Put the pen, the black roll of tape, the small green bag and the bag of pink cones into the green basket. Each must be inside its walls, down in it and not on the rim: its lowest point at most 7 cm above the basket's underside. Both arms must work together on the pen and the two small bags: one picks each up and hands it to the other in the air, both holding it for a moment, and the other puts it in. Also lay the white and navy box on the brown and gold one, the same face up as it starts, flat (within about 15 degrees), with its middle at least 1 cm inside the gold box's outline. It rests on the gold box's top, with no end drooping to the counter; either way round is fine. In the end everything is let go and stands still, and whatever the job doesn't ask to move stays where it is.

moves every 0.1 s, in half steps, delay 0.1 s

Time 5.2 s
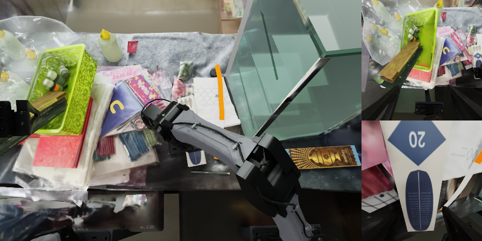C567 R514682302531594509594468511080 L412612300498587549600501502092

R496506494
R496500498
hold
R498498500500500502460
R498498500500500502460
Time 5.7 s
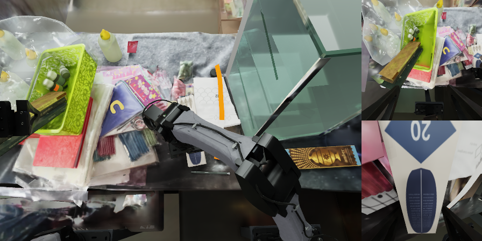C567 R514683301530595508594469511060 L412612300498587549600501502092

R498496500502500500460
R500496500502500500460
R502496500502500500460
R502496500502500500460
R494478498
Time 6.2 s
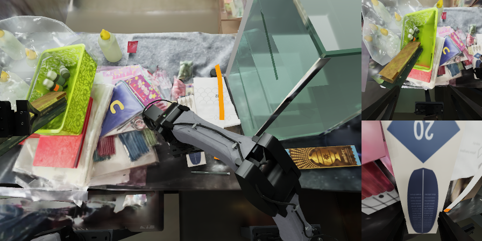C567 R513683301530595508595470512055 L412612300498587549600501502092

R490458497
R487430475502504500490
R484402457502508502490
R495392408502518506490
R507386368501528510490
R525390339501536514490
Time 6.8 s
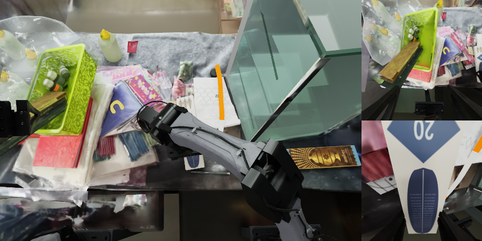C567 R511674294528596508595471509055 L412612300498587549600501502092

R535406328497542512490
R541430328497548518490
R545446328497552524490
R557468339500560538490
R554480355503566550490
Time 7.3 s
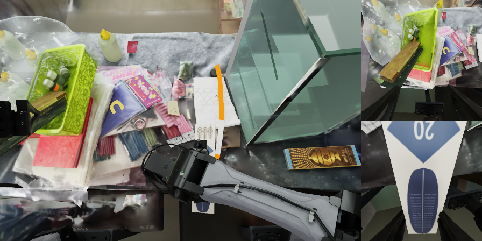C567 R519660261518598504598482489055 L412612300498587549600501502092

R557492411509576553490
R552494461513584551490
R555494515516592541490 L514508505498498500500
R564492547518594531490 L528518507496494498500
R574490576521594523490 L551534517492488498500
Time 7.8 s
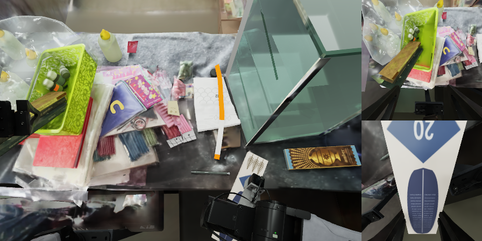C567 R537659248492599509581512443055 L413613300498588548600501502092

R584490587521590517490 L569546524492482496500
R593492591521586515490 L588558535490474495500
R599492591521582513490 L598568543488464495500
R607500590520570509490 L606578550486458495500
R609506588518556507490 L607582552488454495500
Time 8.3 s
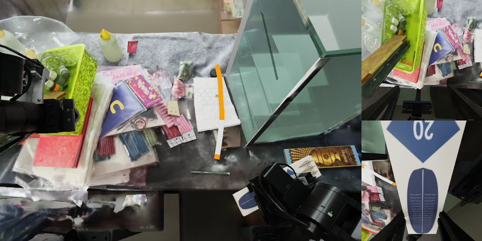C567 R558659264494597524530524408055 L435625305498593538600499508092

R606516580514534505490 L608584550488450495500
R594520573510514505490 L608584548488450495500
R584524569508494504490 L608590546488452495491
R580526568506484502490 L608588546492452494491
R582532568506478500490 L596578543496456494486
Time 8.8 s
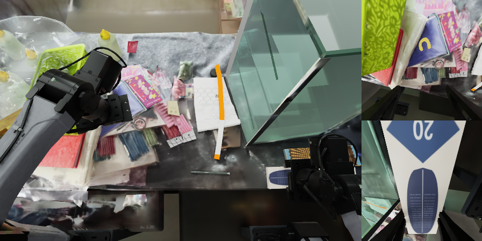C567 R582665275500597524502524403055 L458646312492597522595501531084

R584530571508476500490 L586572537496460494491
R575524566510478499490 L566556532498468494490
R565514564512480497490 L555546525498474496495
R545500556514482495490 L539528516498482496500
R535488552516486495490 L531516512500488496500
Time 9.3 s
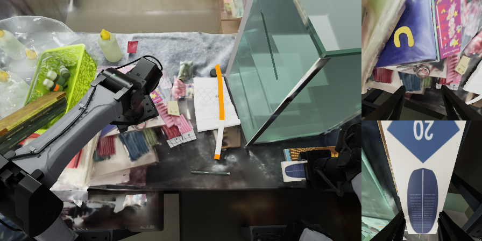C567 R595675280496598517506517402055 L470659317490598518588500548070

R524478547518490495490 L520506505500492498500
R518474543516492495490 L514502503
R514476537514494497490 L512502501
R512476535514496497490 L512502501
R512478533512498497490 L510502501
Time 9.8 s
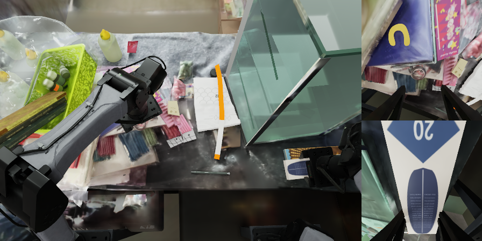C567 R597675282496598519510519402055 L471660318491598518586499551070

R512478533512498497490 L510502499
R510480529510498497490 L508502496
R505488518508498498490 L504502496
R502496508
L496500496
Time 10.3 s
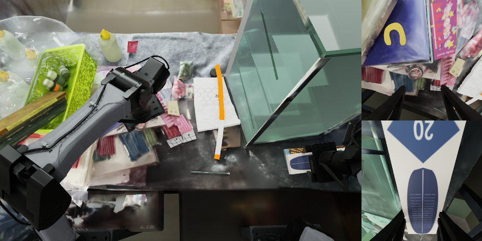C567 R598672286497597524511524404055 L473660319491598519586498551070

L494502494
L494502494
L496500494
L496500496
L498500496
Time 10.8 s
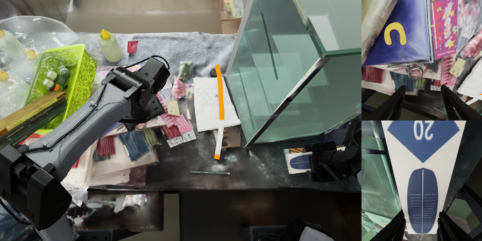C567 R598672286497597524511525404055 L473660318491598518586499551070

hold
hold
hold
R498512502 L492514500496500502500
R498524506 L484528499492500504500
R496534508 L476546497488498507500
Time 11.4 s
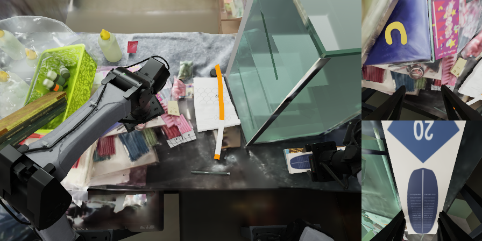C567 R599672287498597526511526404055 L473660318490598517586500551070

R494544506 L472564497483498511500
R492544500 L472562497483498511500
R490540499 L474554499485498509500
R490534499 L478538499490498505500
R488532497 L480530497492500506500
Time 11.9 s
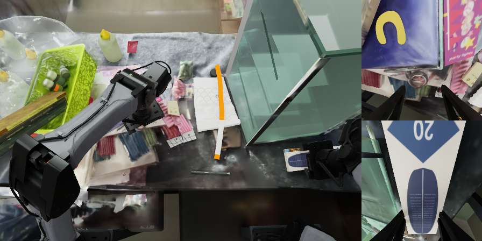C567 R599678289498597526512526404055 L471669318485598510585507551070

R488526493 L482528497492500504500
R488522491 L482530497492500506500
R489518489 L482526497492500504500
R487518489494500502490 L482522497494500504500
R487518487494500502490 L484516499
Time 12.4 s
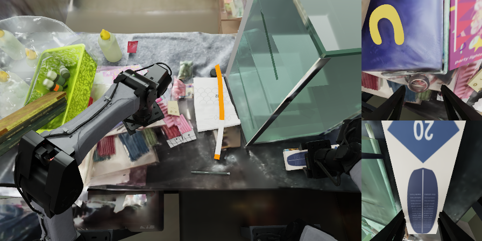C567 R600679290498596527512527405055 L471671318484598508585509552070

R487518485494502502490 L484514499
R491514485494502502490 L484514499
R494508492 L484514499
L486514497
L492512498
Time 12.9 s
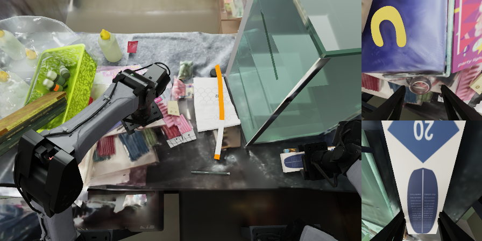C567 R598681289497597525512525404055 L469672318483598506585511552070

R502502496498500500518 L498506498498502500460
R502502496498500500518 L500504500500502500460
R502500496498500500516 L498502500500500500460
L498502498500500500460
L498502498500500500460
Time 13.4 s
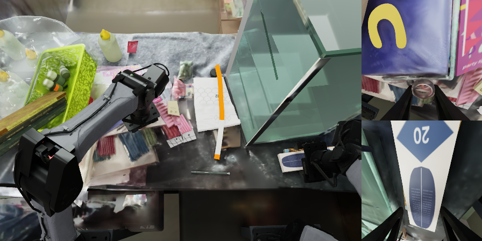C567 R598681289497597525512525404072 L469672318484598506585511551041

L498502498500500500460
R500482494 L496484498
R501464490 L496466498
R495432480502488496500 L488430503502502500490
R491402474507478490500 L480396507504504498490
R476402465511448481489 L454368532521512491490
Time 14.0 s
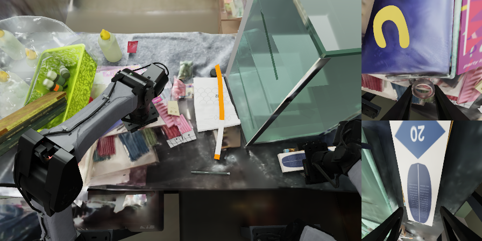C567 R597675287497597525515525404072 L468669318483598505586512550041

R457420452509424474489 L427356548535522484490
R441448443506404470485 L405348561547530478490
R435462444506396468491 L400344573560538473490
R437474447504392466489 L409352585566544471490
R437486449504392466494 L419360594568550472490
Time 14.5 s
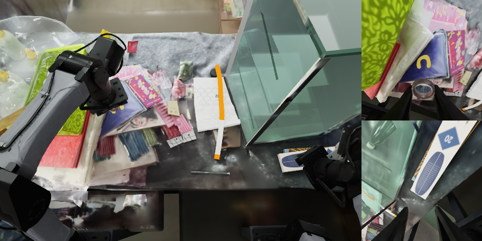C567 R587662280499594534565527429050 L446648328495596526591494542041

R438490455504392464493 L427362600570554472490
R440492461506392464500 L429360600572556472490
R444494467508392462495 L423378598564556473490
R445496473508394462500 L419388598557556475490
R447498479510396462500 L425430592541552482490
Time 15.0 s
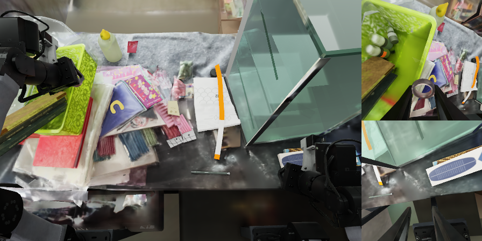C567 R574660273494593536599511490041 L422633343518585549594470517041

R449498485512396463500 L436484577521550489490
R448502491512398465500 L459514548506544492490
R446502497512396467500 L474510529502536494490
R438506507508396470500 L491486514506528494490
R427510518505394474500 L499468510510520495490
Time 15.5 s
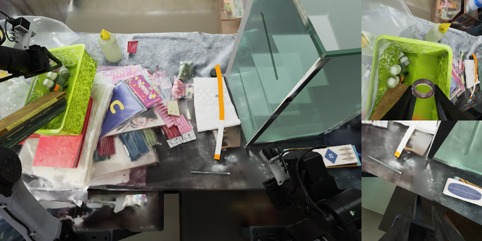C567 R562662270489594533583490555041 L407641353531584545594466499041

R412518531499392480493 L510462507512514495490
R398516543497392488493 L514464507512510497490
R389512554492398500493 L514466509512508497490
R383510558488406507500 L511466511512506497490
R395504551489422513500 L511466511512506497490
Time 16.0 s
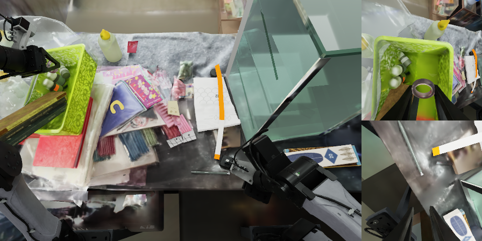C567 R549671274492599510535494594031 L407640353533584543594466495041

R406500537489434513500 L511466513512504495490
R431494522493452516500 L509468513510504497490
R447490513495466514500 L508478508508502496490
R464486506499478514500 L504488504
R470484504499486512500
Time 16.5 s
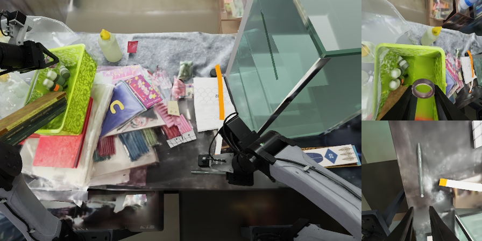C567 R539674280489599501509500600031 L408636354535581547593464492041

R474484503499490512500
R474484505499492512500
R476484503499492512500
R476484503499494510500
R480486501500494508500
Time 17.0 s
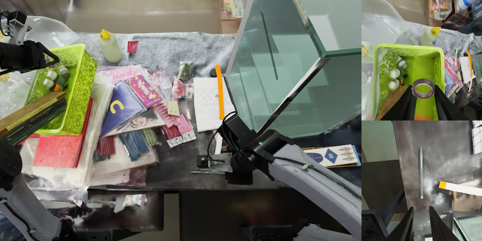C567 R538673280486599500506500600031 L408635354536581547593464492041

R486492499500496506500
R494498498
hold
hold
hold
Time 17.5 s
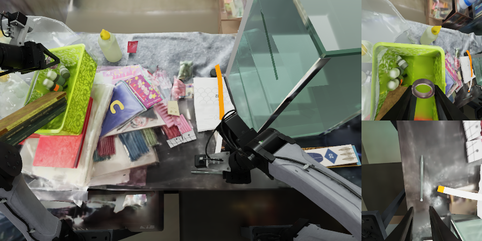C567 R536672280483599500504501600031 L409636354536581546593463492041

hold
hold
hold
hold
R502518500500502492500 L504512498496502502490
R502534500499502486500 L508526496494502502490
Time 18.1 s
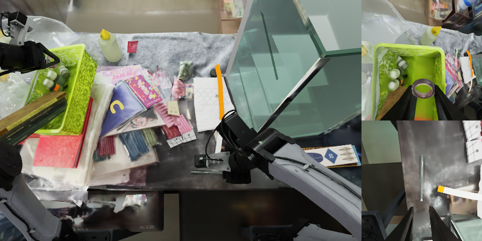C567 R536672280483599500503501600031 L408636354536581547593464492041

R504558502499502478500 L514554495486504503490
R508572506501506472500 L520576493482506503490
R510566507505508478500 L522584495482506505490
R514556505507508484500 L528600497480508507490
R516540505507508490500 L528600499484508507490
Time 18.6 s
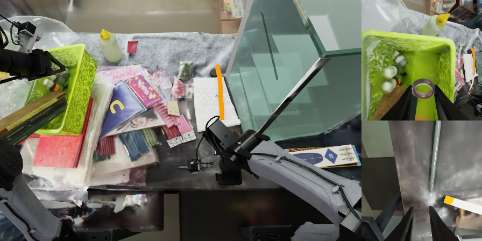C567 R534682279494600497501503600031 L411647352537584538592462494041

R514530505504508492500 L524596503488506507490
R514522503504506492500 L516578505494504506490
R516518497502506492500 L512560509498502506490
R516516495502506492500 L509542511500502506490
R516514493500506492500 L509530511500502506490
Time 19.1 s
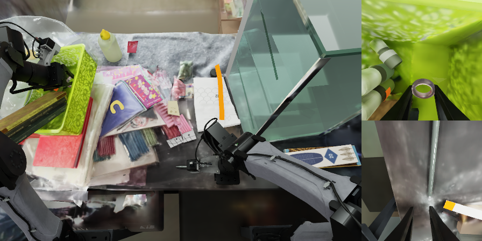C567 R534684281494600499502501600031 L414660351538586534592462494041

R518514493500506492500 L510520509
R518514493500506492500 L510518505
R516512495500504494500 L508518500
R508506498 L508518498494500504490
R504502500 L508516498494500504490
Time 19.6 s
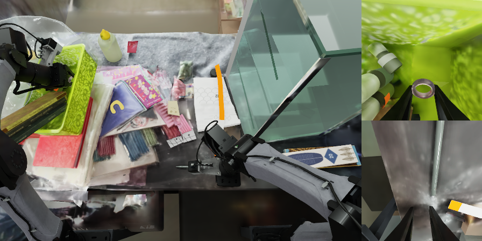C567 R535686280497600499504501600031 L414660352537586535593463492041

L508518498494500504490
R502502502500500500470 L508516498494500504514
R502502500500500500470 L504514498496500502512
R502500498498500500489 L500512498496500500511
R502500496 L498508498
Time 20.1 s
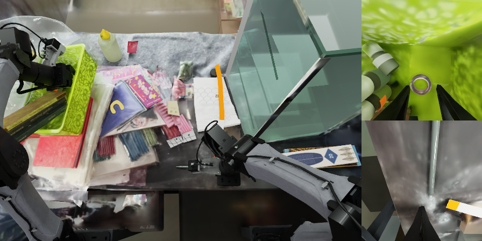C567 R536686281497600501505499600000 L415662352536587534593465492053

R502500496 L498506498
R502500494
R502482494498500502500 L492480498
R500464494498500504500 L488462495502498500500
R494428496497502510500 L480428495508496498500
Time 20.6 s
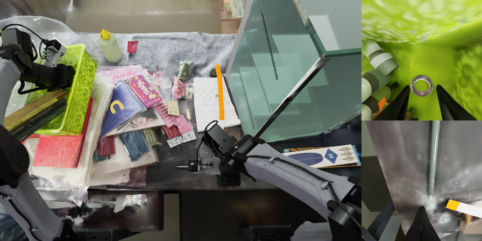C567 R536686280498600500505500600000 L415662352536587533593465493053

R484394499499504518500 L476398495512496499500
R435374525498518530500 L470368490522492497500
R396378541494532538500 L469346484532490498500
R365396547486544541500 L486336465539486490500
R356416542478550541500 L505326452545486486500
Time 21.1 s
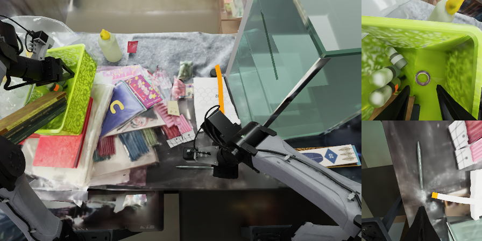C567 R524668287483598502516501599000 L410649351533585541594466495053

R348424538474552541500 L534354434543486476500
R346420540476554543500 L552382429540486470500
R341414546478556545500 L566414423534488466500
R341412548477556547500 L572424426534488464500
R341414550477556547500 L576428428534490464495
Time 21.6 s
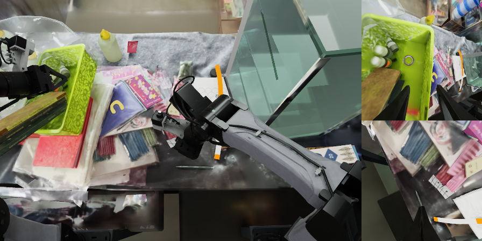C567 R499658296464593500542516589000 L417636335539575554589454500053

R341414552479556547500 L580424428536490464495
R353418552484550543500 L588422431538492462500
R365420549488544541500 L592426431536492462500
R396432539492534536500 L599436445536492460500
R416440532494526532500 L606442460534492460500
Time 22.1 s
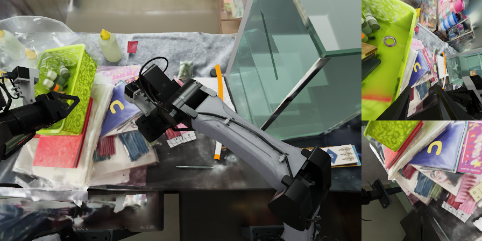C567 R473647305446584505563536568000 L434633316548558566576435503049

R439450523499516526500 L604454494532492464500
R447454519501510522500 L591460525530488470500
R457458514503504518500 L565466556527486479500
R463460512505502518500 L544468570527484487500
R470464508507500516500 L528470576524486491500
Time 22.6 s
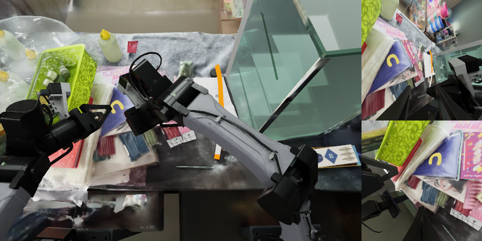C567 R469645308443582508568542561000 L454636316556547569564423500049

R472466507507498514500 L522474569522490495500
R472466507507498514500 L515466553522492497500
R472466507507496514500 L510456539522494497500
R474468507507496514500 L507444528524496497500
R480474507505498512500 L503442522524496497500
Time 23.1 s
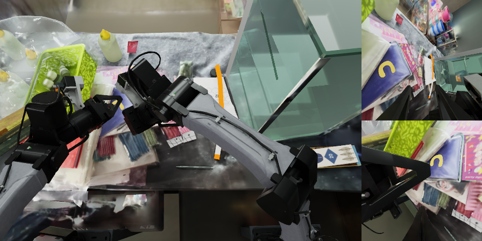C567 R466643308440579508566543562000 L457640323553546571563423503049

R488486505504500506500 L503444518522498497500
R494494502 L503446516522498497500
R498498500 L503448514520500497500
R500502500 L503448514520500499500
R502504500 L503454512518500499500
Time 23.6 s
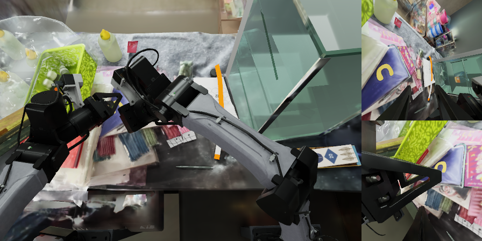C567 R464641308437577510564545563000 L458638324553543573563422500049

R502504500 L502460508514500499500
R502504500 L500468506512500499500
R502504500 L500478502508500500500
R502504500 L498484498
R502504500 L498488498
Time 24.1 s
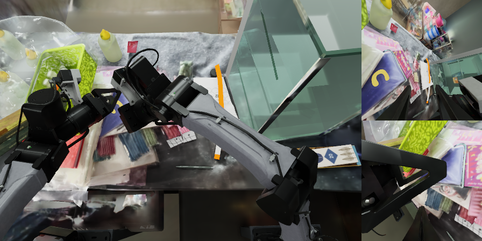C567 R464641308437577510564545562000 L458634325553539575562422496049

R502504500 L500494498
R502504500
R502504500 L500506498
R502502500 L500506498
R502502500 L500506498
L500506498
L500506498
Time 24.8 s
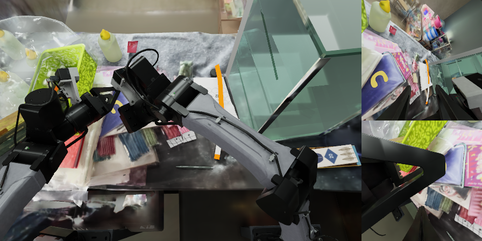C567 R464641308437577509564545562000 L458632325553537576562422495049

L500506498
L500506498
L500506498
L500506498
L500506498
L500506498
R514492495500498500514 L493500488
R528482492500498500511 L483496477
R557480479500494496523 L470486460
R586476467502488492514 L459480446
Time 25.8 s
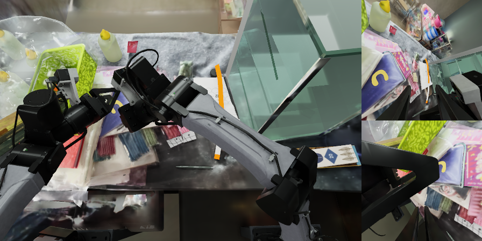C567 R465642308438578509565544562015 L458631324553537576563423494049

R613492454511470485509 L453488437
R627506453519454481500 L457500434490504499500
R635538447523440473500 L473520446486506499500
R635562441524432467500 L484530459484506497500
R637570439524428465500 L494534470484506497500
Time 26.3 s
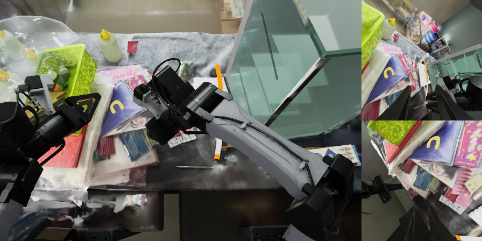C567 R487651299452587501555530578027 L449622314551535579564423492049

R639568441526426465500 L493530476488506497500
R637562447528428467500 L495526482490506497500
R635560451528430467500 L497526488492504498500
R618552458526438471500 L499526490492504498500
R602544467523444475500 L498524492492504496500
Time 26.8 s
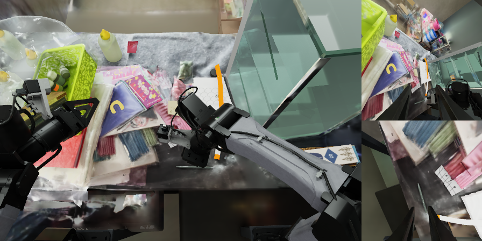C567 R510666288473596494527513595027 L448623312552536577564423493049

R573526482521456485500 L498524492492504496500
R555514491519466491500 L498524492492504496500
R538502498514478497500 L500520494494502498500
R530498498510484499500 L502510496
R524494499508490500500 L502504498
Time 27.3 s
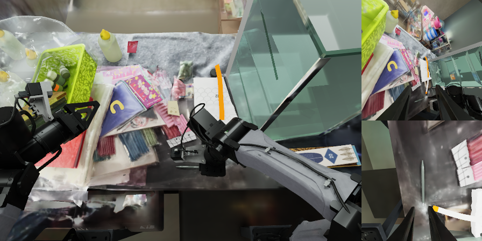C567 R521673285484599497505503600027 L448626311553538576563422495049

R520492497506494500500
R518492497
R516490495
R516490493
R516490493
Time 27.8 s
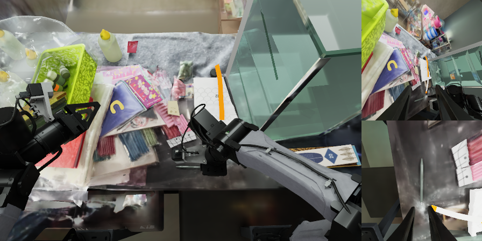C567 R521673285484599499503501600027 L448626311553538575563422495049

R514492495
R510496497
R506500496
R502502496
hold
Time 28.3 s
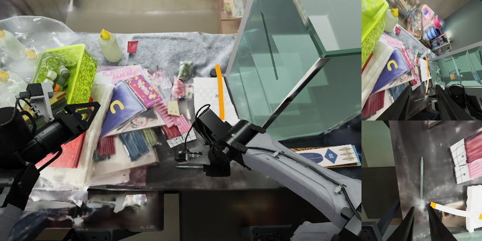C567 R523672285483599501502500600027 L448626311553538575563422495049

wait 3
R500518498498502494500
R500536500497502486500
R500562502497506478500
R498584504497508472500
R494578504499508478500
R492562506501508486500
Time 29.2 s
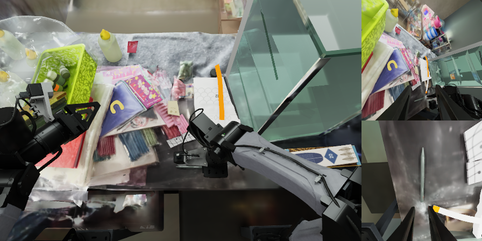C567 R524681284495600498503502600027 L448626311553538575563422495049

R494544508502506494500
R492536508502504496500
R494528504
R494524502
R494520500
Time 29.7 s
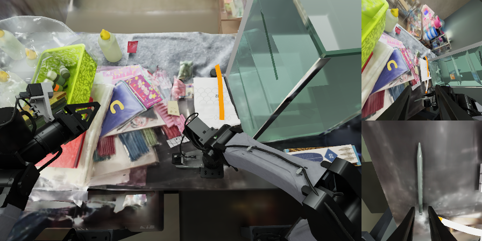C567 R524684285496600499504501600027 L448626311553538575563422495049

R496520498
R496520498
R496520496
R496516498
R496508498
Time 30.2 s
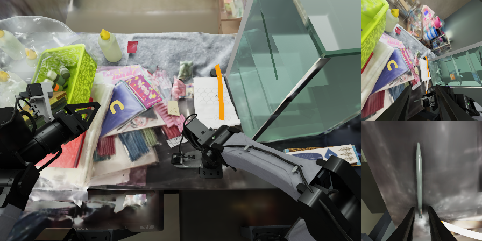C567 R523686285497600499505501600027 L448626311553538576563422495049

R498506500
R498506500
R498506500
R500506500
R500506500500500500473
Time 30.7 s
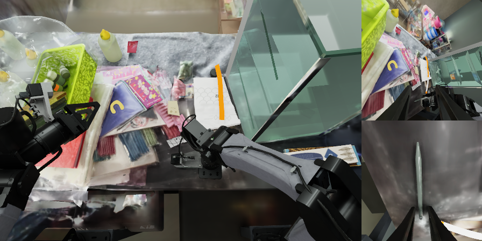C567 R523686285498600500505500600027 L448626311553538576563422495049

R500506500498500500473
R502506494496500500491
R502504492496500500494
R502504492496500500494
R502504492496500500494
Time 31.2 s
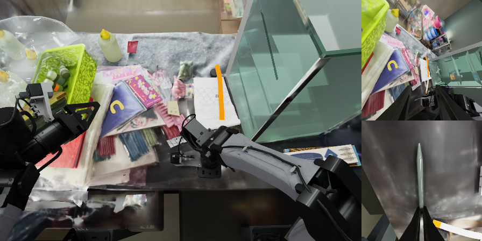C567 R523686286497600502506498600006 L448626311553538576563422495049

R502486492496500502494
R502468492496500504494
R494432492495502512494
R488394493495506518494
R443368515492522532494
R400352537492538544494
R371364547487552549494
R368386543477560549494
